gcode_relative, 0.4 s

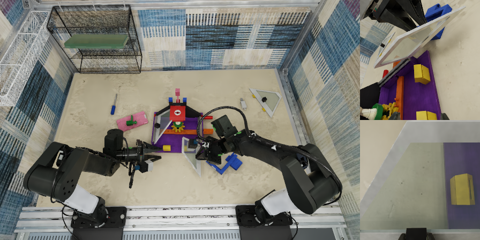R 219 -79 62, 2 61 -79, 100 -4 0, 16. L 225 87 84, 13 -95 -28, -67 12 -74, 32. Camera -102 -11 898, 51 1 -86, -1 -100 -2

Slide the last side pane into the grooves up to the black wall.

T1 G91 G1 X0.0 Y0.0 Z0.0 A0.0 B0.0 C0.0 S0.0
T2 G91 G1 X3.1 Y13.7 Z0.7 A-2.3 B-1.1 C0.4 S32.4
